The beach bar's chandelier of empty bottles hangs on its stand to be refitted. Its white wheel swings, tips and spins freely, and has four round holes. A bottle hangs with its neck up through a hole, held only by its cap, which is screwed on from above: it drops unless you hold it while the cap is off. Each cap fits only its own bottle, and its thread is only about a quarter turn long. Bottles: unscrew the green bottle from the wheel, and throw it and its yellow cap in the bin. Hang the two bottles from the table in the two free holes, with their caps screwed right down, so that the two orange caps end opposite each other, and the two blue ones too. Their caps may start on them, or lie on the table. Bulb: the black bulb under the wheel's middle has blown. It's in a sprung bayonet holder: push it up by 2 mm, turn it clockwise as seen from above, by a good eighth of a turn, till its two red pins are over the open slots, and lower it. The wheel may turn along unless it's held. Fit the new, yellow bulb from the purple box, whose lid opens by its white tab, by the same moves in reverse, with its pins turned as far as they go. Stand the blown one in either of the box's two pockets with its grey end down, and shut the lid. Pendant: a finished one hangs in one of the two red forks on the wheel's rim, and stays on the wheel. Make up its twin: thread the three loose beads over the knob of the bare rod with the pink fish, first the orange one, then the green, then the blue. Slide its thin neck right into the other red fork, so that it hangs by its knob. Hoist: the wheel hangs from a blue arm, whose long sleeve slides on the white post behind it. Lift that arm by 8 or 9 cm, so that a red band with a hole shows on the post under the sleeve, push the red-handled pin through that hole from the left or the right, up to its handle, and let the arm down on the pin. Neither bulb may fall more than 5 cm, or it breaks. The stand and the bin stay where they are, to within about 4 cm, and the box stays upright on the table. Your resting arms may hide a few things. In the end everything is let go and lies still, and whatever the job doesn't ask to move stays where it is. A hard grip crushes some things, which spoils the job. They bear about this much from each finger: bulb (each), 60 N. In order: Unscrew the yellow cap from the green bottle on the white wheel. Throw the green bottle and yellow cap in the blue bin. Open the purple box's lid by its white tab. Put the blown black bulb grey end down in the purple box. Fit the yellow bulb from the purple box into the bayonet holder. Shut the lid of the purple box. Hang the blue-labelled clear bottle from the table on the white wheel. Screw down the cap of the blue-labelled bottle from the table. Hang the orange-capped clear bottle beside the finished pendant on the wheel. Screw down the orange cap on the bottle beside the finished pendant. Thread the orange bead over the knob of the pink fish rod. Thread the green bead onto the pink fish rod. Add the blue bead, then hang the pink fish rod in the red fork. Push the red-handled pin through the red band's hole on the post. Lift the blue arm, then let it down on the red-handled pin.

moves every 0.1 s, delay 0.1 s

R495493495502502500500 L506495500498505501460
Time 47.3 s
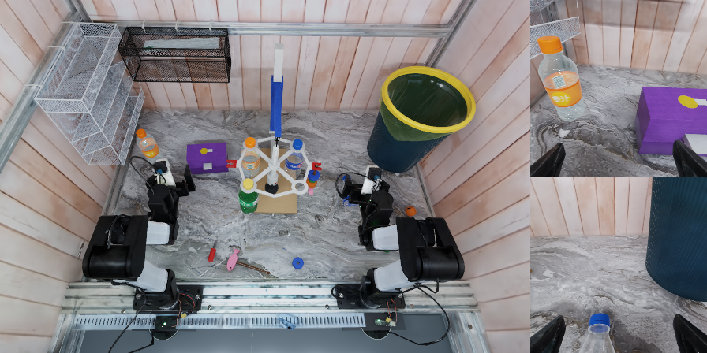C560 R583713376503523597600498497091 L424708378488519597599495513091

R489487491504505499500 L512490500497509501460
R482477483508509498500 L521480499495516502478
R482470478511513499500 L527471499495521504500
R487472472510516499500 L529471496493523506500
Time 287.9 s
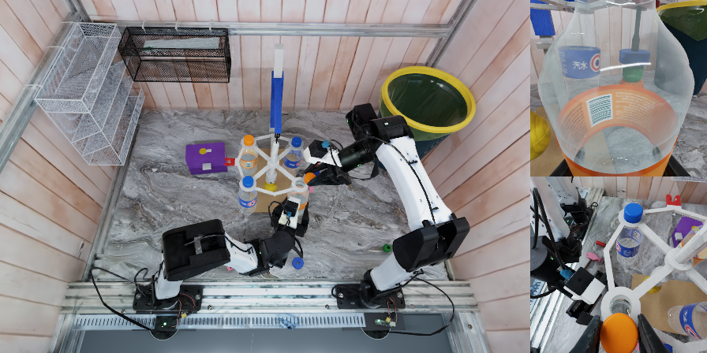C560 R527666345421560485482501598029 L527701347536503593593496464056

R500501504 L496527498497501509490
R500502503 L496528498497501509490
R500502502 L496527498497501509490
L496527498497501509490
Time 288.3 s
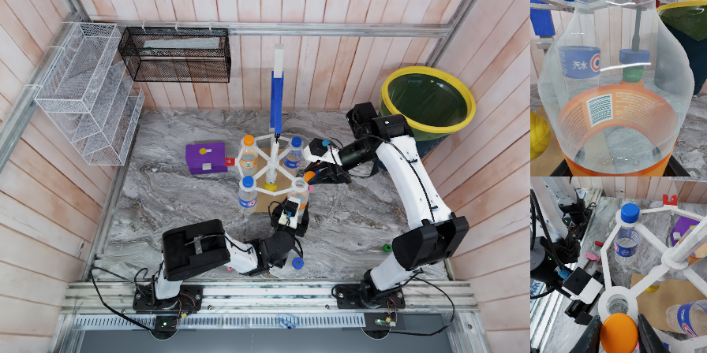C560 R528666346421560485483502599029 L527701347536503593593496465056

L496527498497501508490
L497524498497502508490
L499517498498502506490
L502510498498502504490
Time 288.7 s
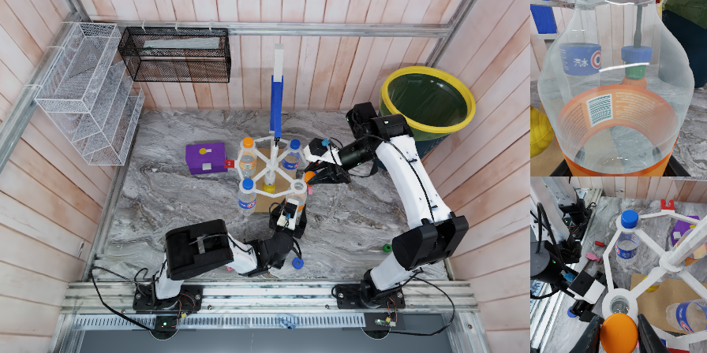C560 R528666346421560485483502599029 L525706347534506594594499466056

L504508497499503504490
L504508497499503504490
L504508497499503504490
L504507497499503504490
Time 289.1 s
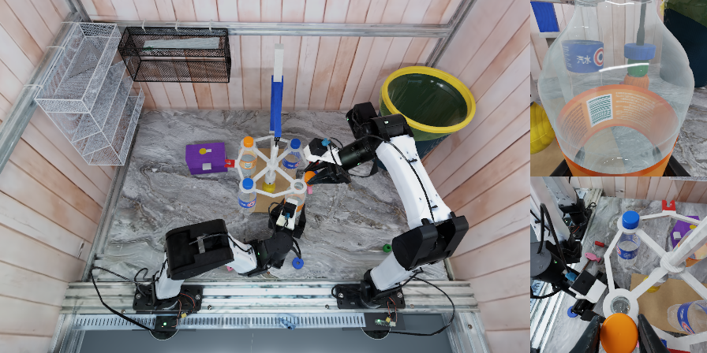C560 R527666346421560485483502599029 L525706347534506594594499466056

L504506497499503504490
L503505497499502503490
L502504497499502503490
L501503498
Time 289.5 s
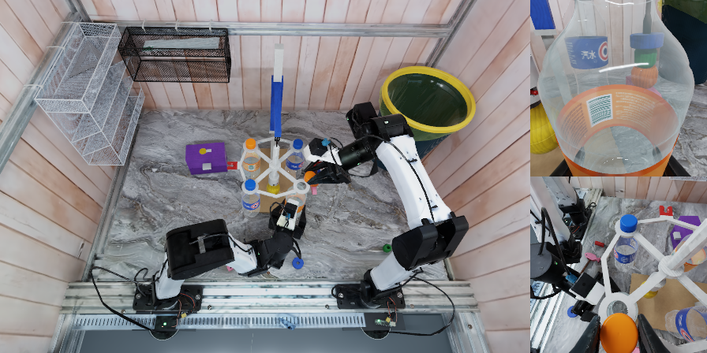C560 R527666346421560485483502599029 L525707347535507593594501465056

L501502498
hold
hold
hold
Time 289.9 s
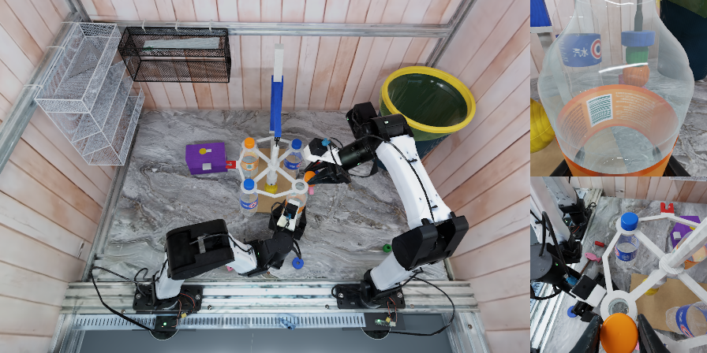C560 R528666346421560485483502599029 L525708347536509593593502464056

hold
hold
hold
hold
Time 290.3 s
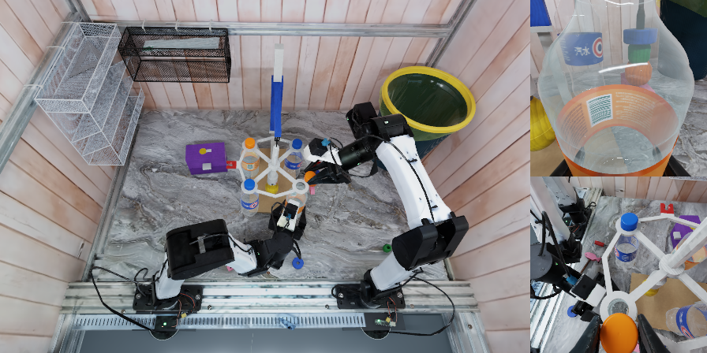C560 R528666346421560485483502599029 L525708346536509593593502464056

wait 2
L500498499
L500497499
L499496498
L499495498
L499495498
L500494498
L500494498
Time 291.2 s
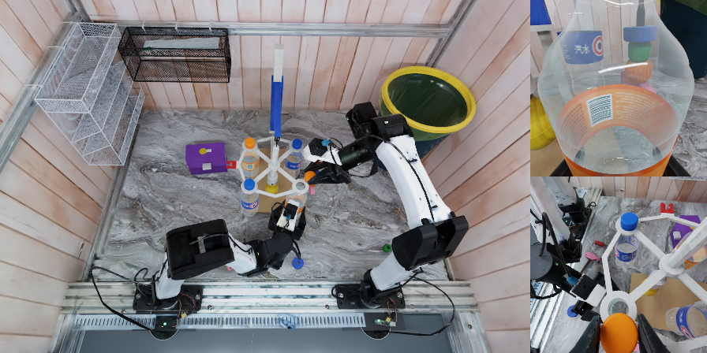C560 R528666346421560485483502599029 L525709346536509593593503464056

L500494498
L500494499
L499494500
L499496500
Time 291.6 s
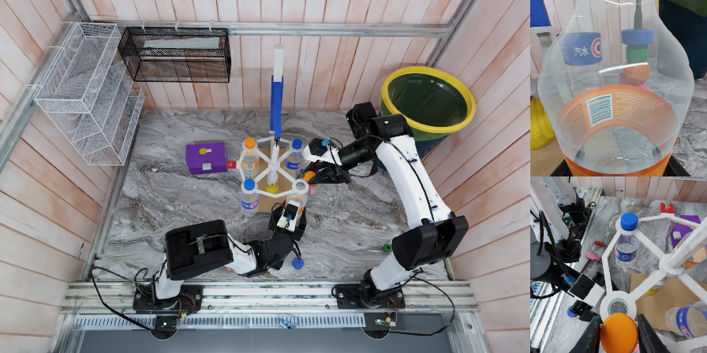C560 R528666346421560485483502599029 L525708346536509593593502463056

hold
hold
hold
hold
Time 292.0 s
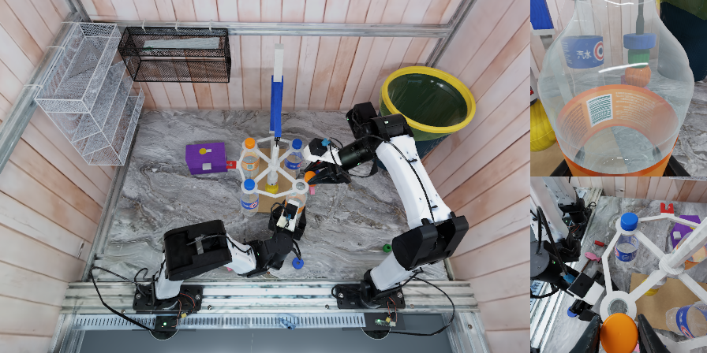C560 R528666346421560485483502599029 L525707346536508593593502464056

R496500498 L501498500
R491500497500499500500 L501494500
R488501496500498500500 L501492500
R486501495500497500500 L501490501
R489501496 L502492501
R492503497500497500500 L502492501
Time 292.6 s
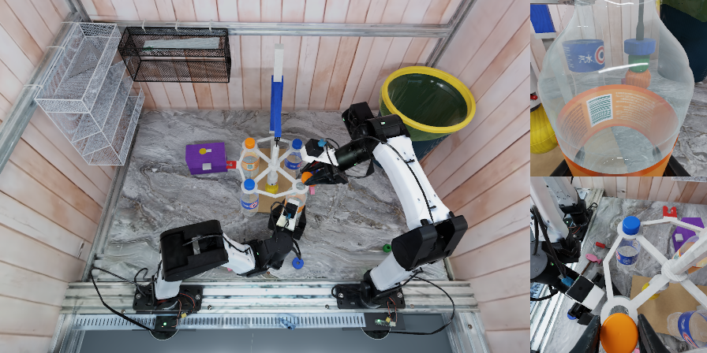C560 R525666345422560484482502598029 L525705346536509593593502464056

R495505498 L502490501
R495507499500497500500 L503487501
R496508498500496500500 L504485501
R496507498500496500500 L504486502501500497490
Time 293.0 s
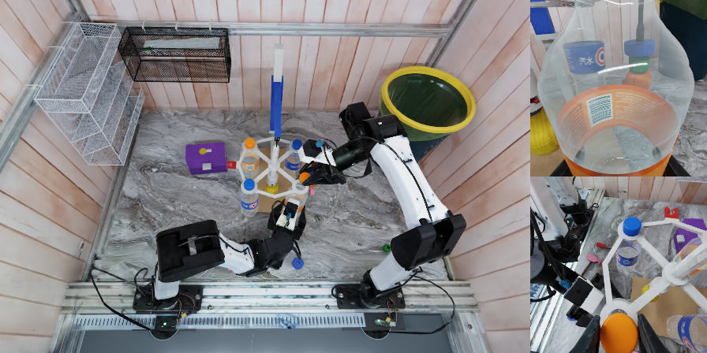C560 R524667345422560483481502598029 L524705345536510593593504464056

R497506497500497500500 L504487503501499496490
R497504496 L504487503501499496490
R497503495 L504487503502499496490
R497503495 L504487503502499496490
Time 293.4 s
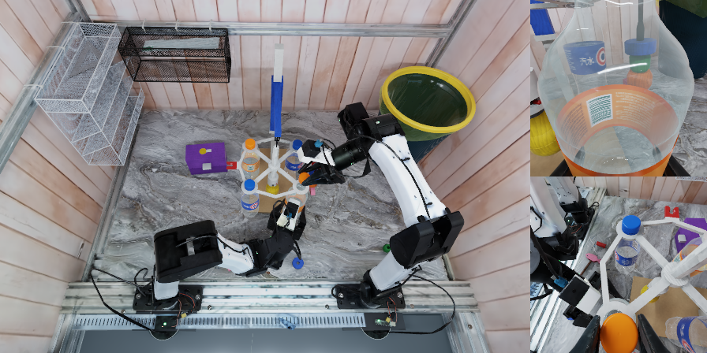C560 R524668346422560482480502598029 L524705345536511593593505464056

R498503495 L504487503502499495490
R498502496 L504488503501499495490
R499501497 L503489503501499495490
L501491503501499496490
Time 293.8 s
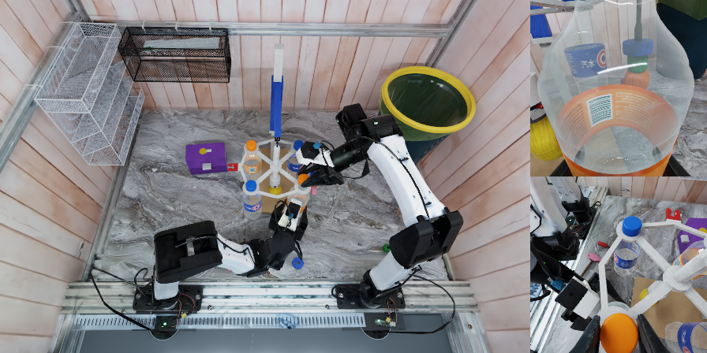C560 R523668345423560481478503598029 L526704345536510593593505463056

L499493504501499496490
R500498499 L499493503501499496490
R500498499 L499493503501499496490
R500498499 L499493503501499496490
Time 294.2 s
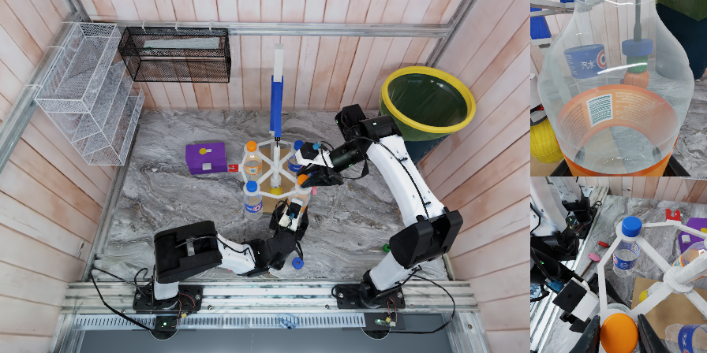C560 R523669345423560481478503597029 L526703345537510592593505463056

R501498499 L499493503501499496490
R501498499 L499493503501499496490
L499494503501499496490
L499494503501499497490
L498495503501499497490
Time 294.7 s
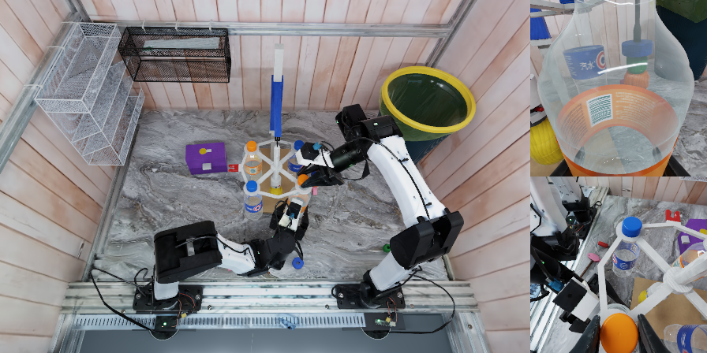C560 R523668345423560481478502597029 L526703345537510592593504462056

L498496503
L498497502
L498498501
L499500500
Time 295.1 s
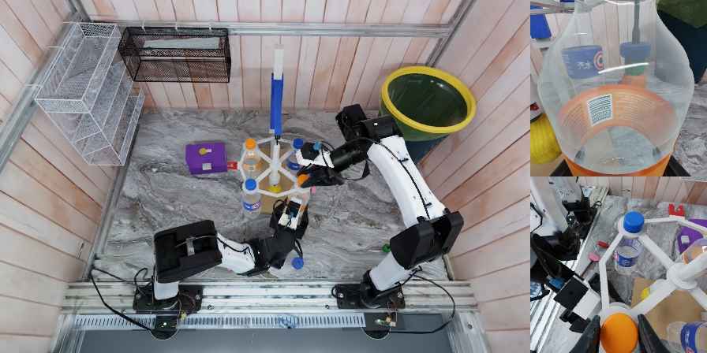C560 R523668345423560481478502597029 L526702345537508593593503463056

hold
L500508498498500504490
L500507497498500504490
L500507497498500504490
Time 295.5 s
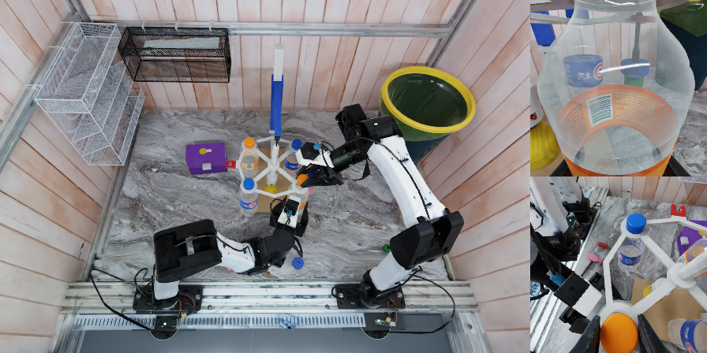C560 R523668345422560481477501597029 L526700346536506593593500464056

L500507497499500504490
L500505497499500503490
L501504498
L501504498
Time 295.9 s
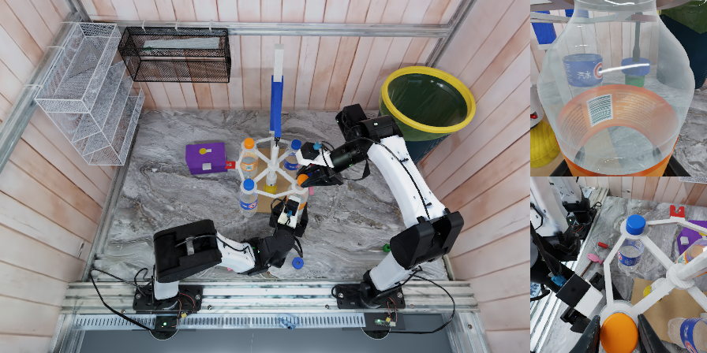C560 R523668345422560481477501597029 L526701346535507593594501465056

L502503498
L502503497
L502503498
L502503498
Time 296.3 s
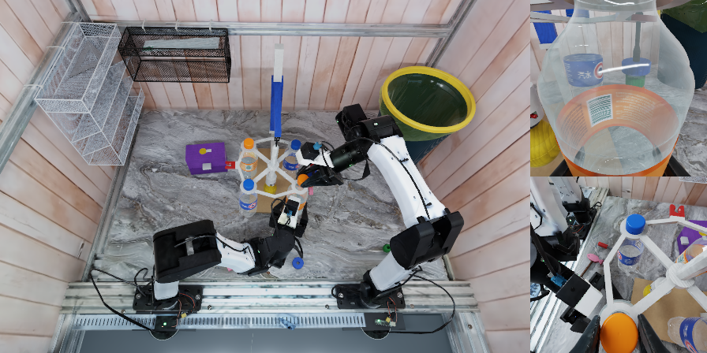C560 R523668345422560481477501597029 L525701346535507594594501465056

L502504499
L501504499
L501504499
L501503499
L501503499
L501503499
L501503499
L501503499
L501503499
L501503499
L501503499
L501503500
L500503500
L500502500
L500502499
L500502499
L500502500
L500502500
L500502500
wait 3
R499501499
R499503499500500499500
R499504499501500498500
R499506498501500497500
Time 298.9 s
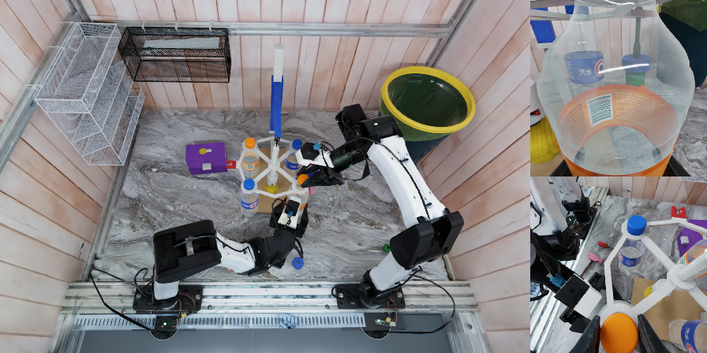C560 R523668345423560481478501597029 L526701346535508593593501464056

R498505497
R498503497
R499503498
R499504498
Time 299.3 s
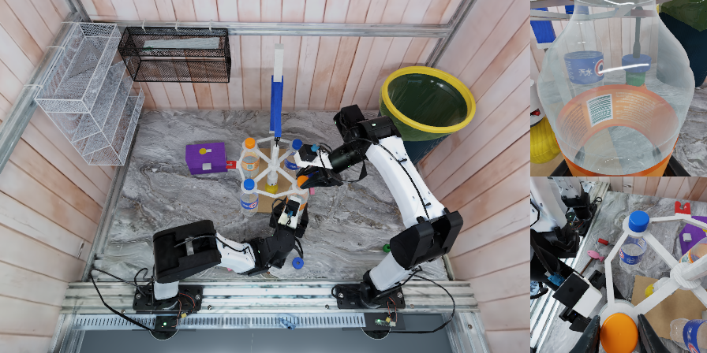C560 R523670345424562481477502597029 L526701346535508593593501464056

R499505498
R500506498
R500506498
R500507498
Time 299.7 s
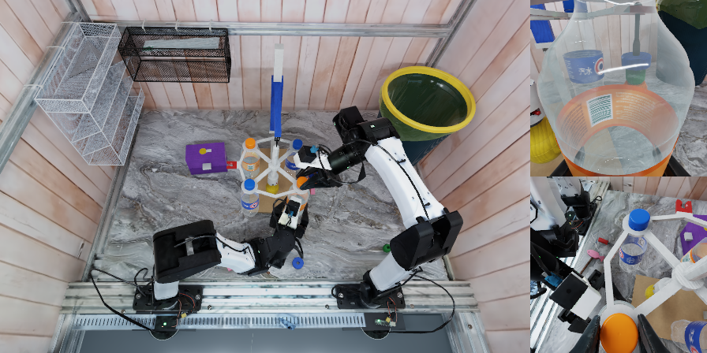C560 R523671344424562481477502597029 L526701346536508593593502464056

R500507499
R500506498
R500504499
R500504499
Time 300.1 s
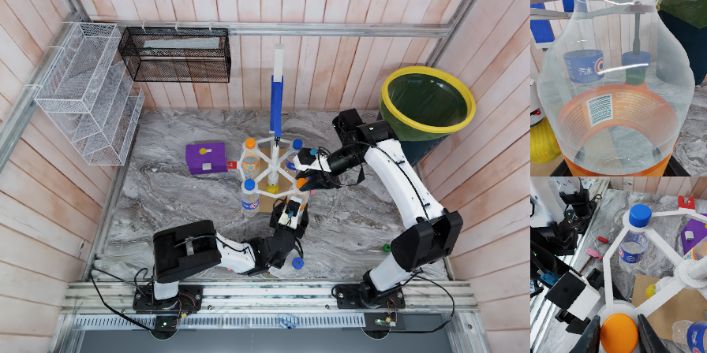C560 R523673344424562481477501597029 L526701346536509593593502464056

R500504498
R500504498
R500504498
R500504499
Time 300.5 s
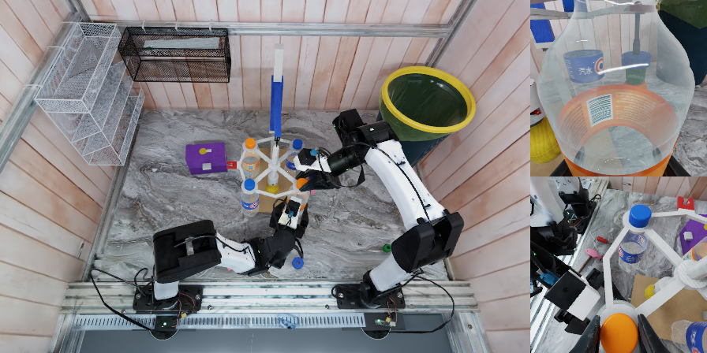C560 R523673344424562482477500597029 L526701346536509593593503464056

R500503499
R500503498
R500502498
R500502498 L500498500
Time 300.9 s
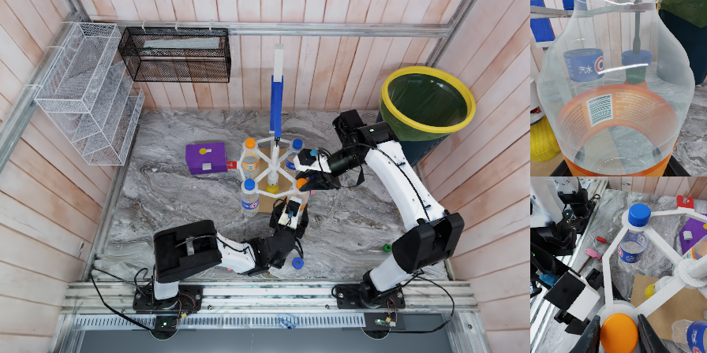C560 R523673344424562482478500597029 L526702346535509593593503464056

L500498500
L500498500
L500498500
L500498500
L500498500
L500498500
L500498500
L500498500
L500498500
L500498500
L500498500
L501498500
L501498500
L501498500
L501498500
R501495500 L501498500
R501490500 L501498500
R502485500 L500498500
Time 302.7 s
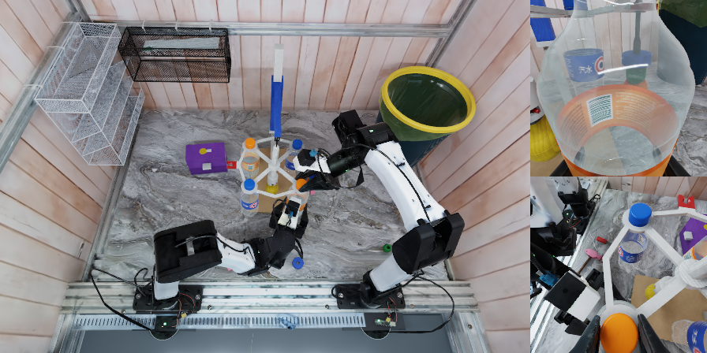C560 R523673344424562482477501597029 L526702345536508593593502464056

R501481501
R501483502 L498502502
R501487503 L497503502
R501493503 L498503501
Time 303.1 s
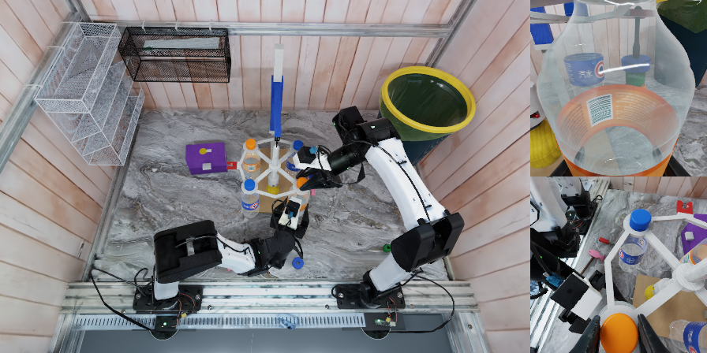C560 R523670344425563481477502597029 L527701345537507593593501463056

R500497503 L498503501
R500499503 L498503502
R500500503 L498503501
R500500503 L498502501
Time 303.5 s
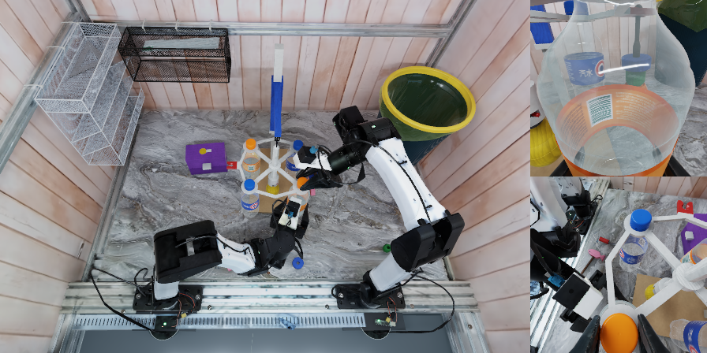C560 R523670344425563481477502597029 L526701345536508593593501463056

R500498503
R500496502
R500495502
R500495502
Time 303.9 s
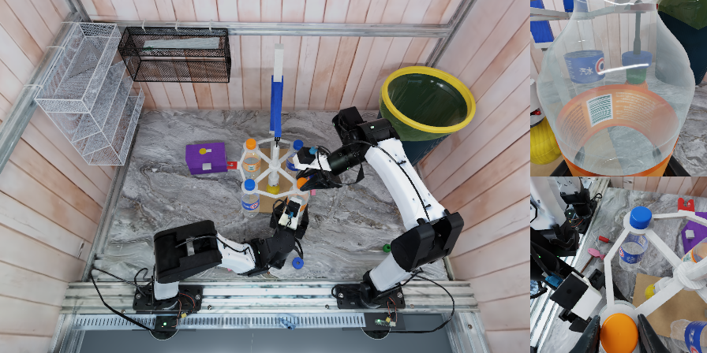C560 R523671344425564481477502597029 L526701345536508593593502463056

R500495502
R499495501
R499495501
R499496501
R499496501 L500498501
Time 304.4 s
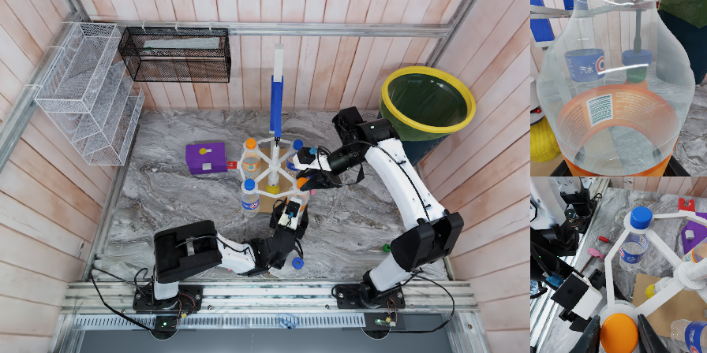C560 R523671344425564481477502597029 L526702345536509593593502464056

R499496501 L500498501
R499496500 L500498501
R499497500 L500498500
R499498500 L501498499
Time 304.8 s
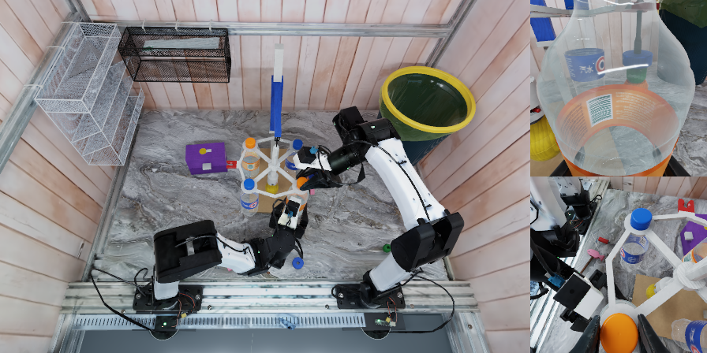C560 R523671344424563481477502597029 L526702346535509593594502465056

L502498499
L502498499
L502498499
L502498499
L502498499
L502498499
L502498499
L502499499
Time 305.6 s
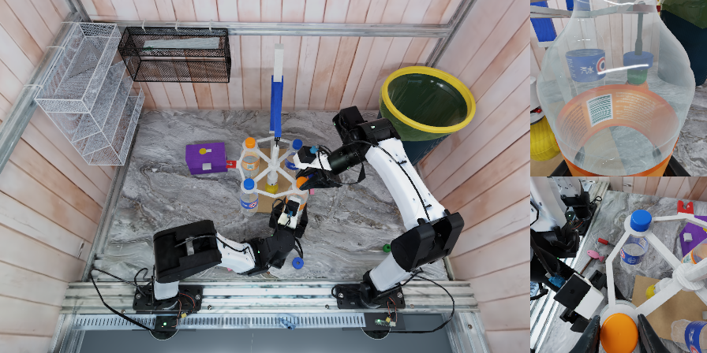C560 R523670344424562481477501597029 L525702346535509593594502465056

L502499499
L502499499
L502500499
R500501500 L502500499
R500502500
R500504500
R500506500
R500509500
R500512500
R500514500
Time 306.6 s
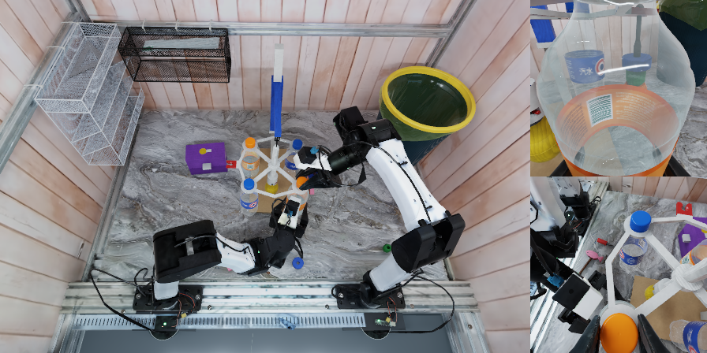C560 R522671344424562482477499597029 L526701346536508593593502464056

R500514500
R500511500 L499502499
R501508500 L499503499
R501508500 L499503500
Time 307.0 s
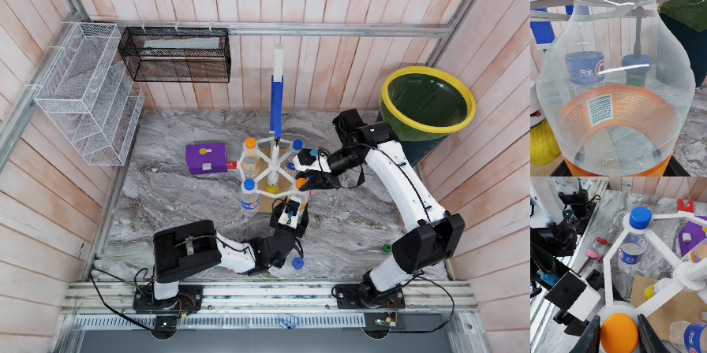C560 R522672344424562482477499597029 L526701346536508593593501464056

R501508499 L498502500
R501508499 L498503500
R500509499 L499502500
R501508500 L499502500
R501507500
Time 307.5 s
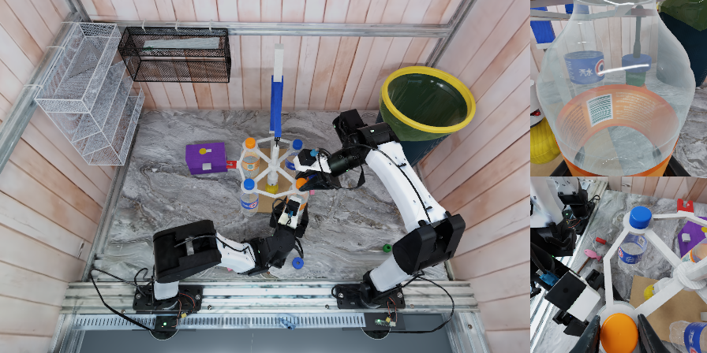C560 R522672344423562483477499597029 L526701346535508593593502464056

R501506500
R500506499
R500505499
R501505500
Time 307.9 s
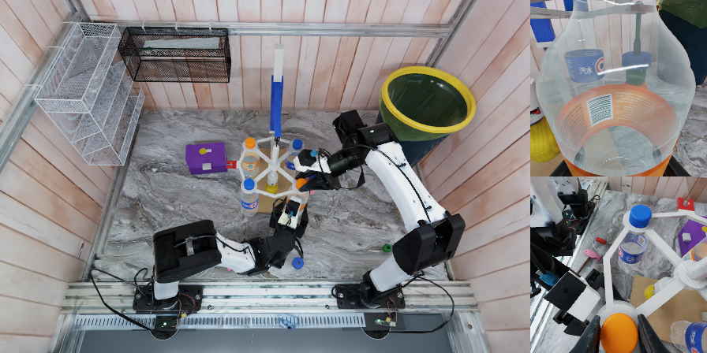C560 R522673344423562483477499597029 L526702346535509593593503464056

R501504501
R501504500
R501504500
R501503500
R500500500500500500500
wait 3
R501494500
R501489500
R501483500500500499500
R501478501
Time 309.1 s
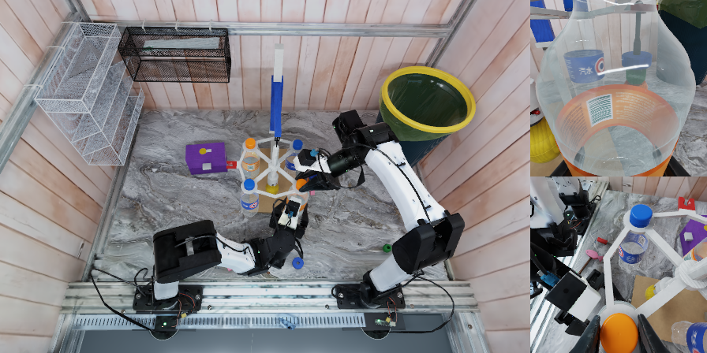C560 R523672344424562481477502597029 L526701345536508593593502464056

R500481501
R501484501503500500500 L498504501
R501490501504500500500 L498505501
R500492502504500500500 L498505501
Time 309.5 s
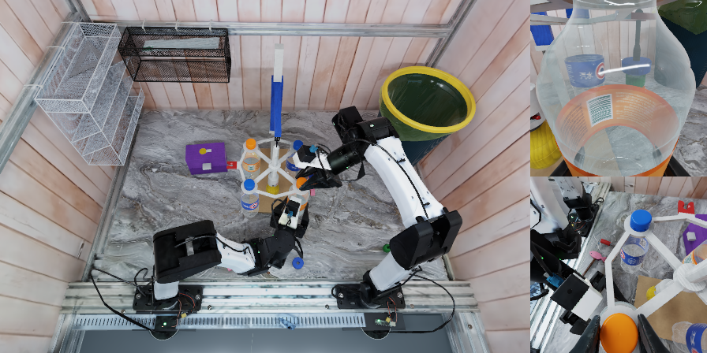C560 R522670344424562479477505597029 L526700345537507593593501463056

R500494502505500501500 L498505501
R500495502505500501500 L498505501
R500495502505500501500 L498504501
R500494502505500501500 L498504501
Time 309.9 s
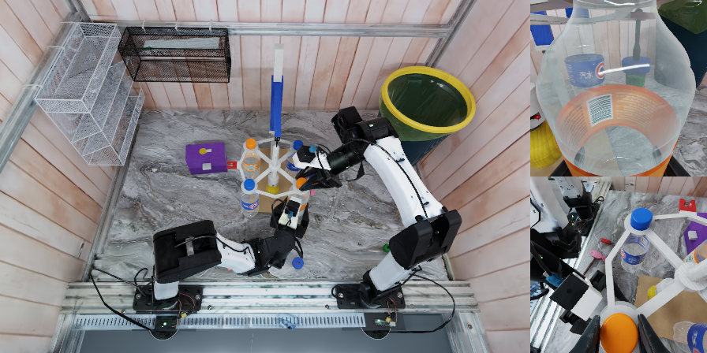C560 R523671344425562479477505597029 L526700345537507593593501463056

R500492502505500501500 L498503501
R500492502505500502500 L498502501
R500492501505500502500 L499502501
R499491501505500502500
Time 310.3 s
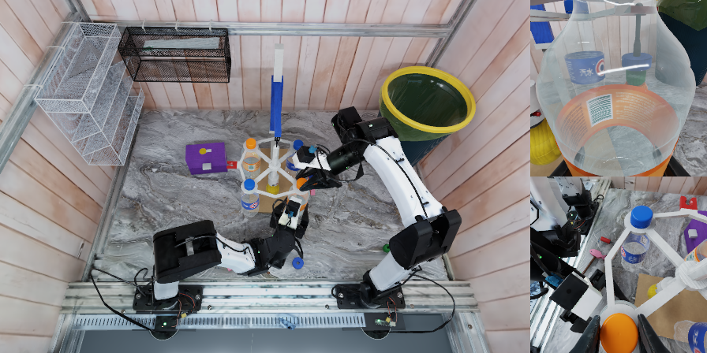C560 R523672344425563479477505597029 L526701345536508593593502464056

R499492501505500502500
R499492501504500502500
R500492501504500502500
R500493500503500501500
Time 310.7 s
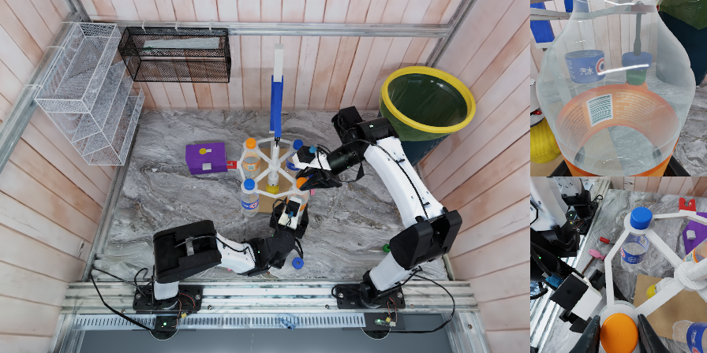C560 R523671344425563480477503597029 L526701345536508593593502464056

R499495500
R499497501
R499498502
R500499501 L502500499
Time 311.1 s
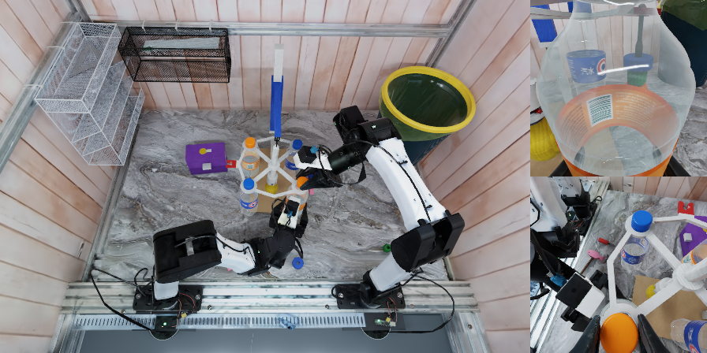C560 R523670344424563482477501597029 L525701346534508594594501465056

L503500498
L503500498
L503500498
L503500498
L503500498
L503500499
L502500499
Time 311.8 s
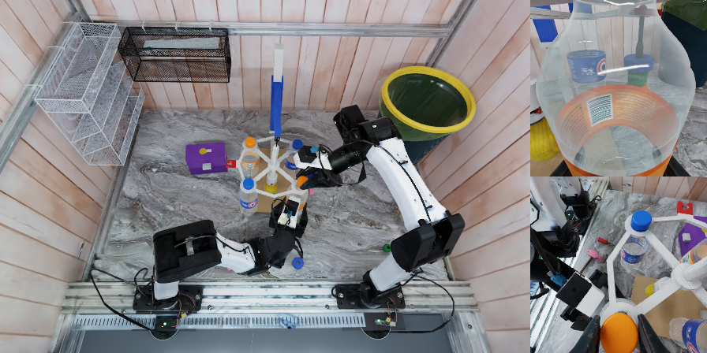C560 R523669344425563482477500597029 L525701346534508594594501465056

L502500499
hold
hold
hold
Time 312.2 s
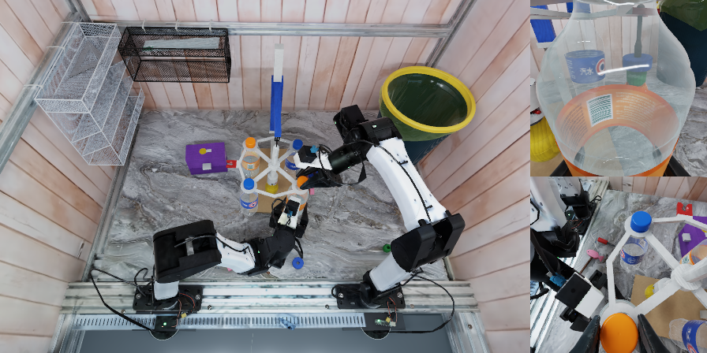C560 R523669344425563482477500597029 L526701346535508593593501464056

hold
R499502501
R498503501
R498503501
R499503501
R499505501
R499506501
R499508500
R499509500
R499511499
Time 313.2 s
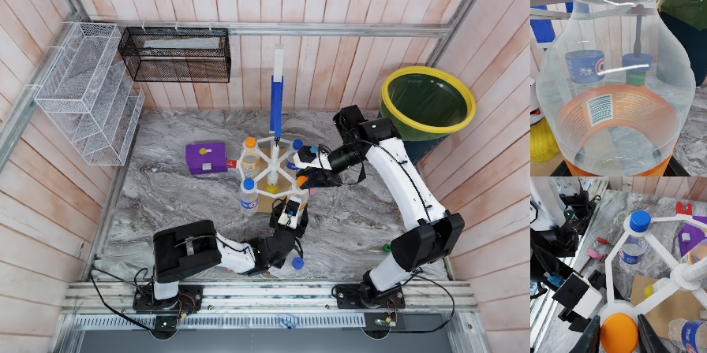C560 R523670344424563482477500597029 L526701346536508593593502464056

R499511499
R499511499
R499509500
R500506500
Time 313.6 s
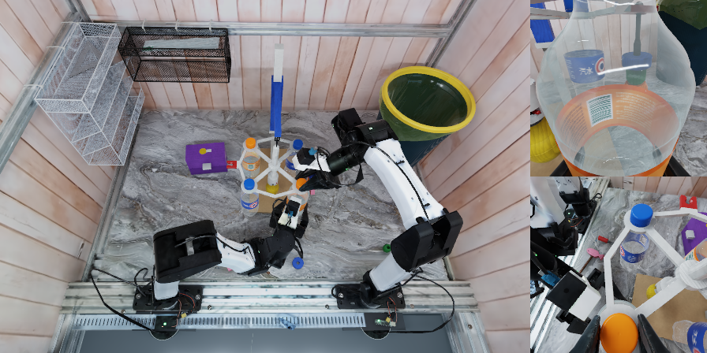C560 R523673344425563481477502597029 L526702346536508593593502464056

R500504499
R500504499
R500504499
R500503499 L500498500
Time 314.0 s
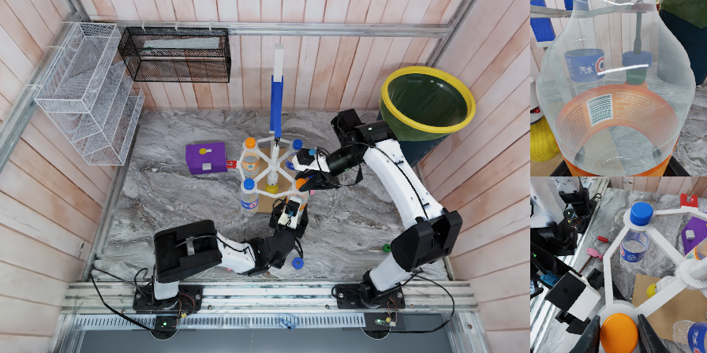C560 R522673344424563481477502597029 L526702346535509593593502464056

R500503499 L500498500
R501503499 L500498500
R501503499 L500498500
R500503499 L501498499
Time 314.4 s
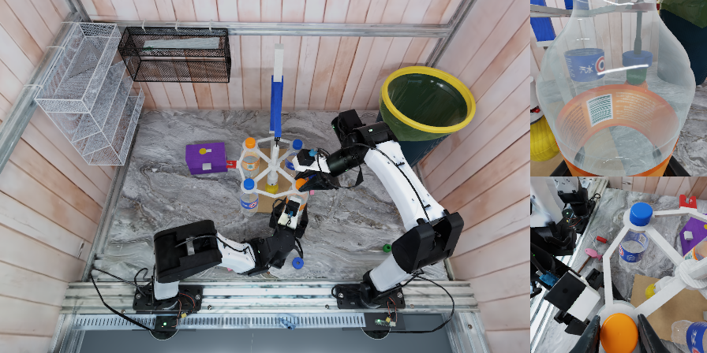C560 R522673344424562482477500597029 L526702346535509593593502465056

R500500500500500500500 L501497499
L500497500
L500497500
L500498500
R500496500 L501498499
R500491500 L500498500
R500487499 L500497500
R500483499 L500498500
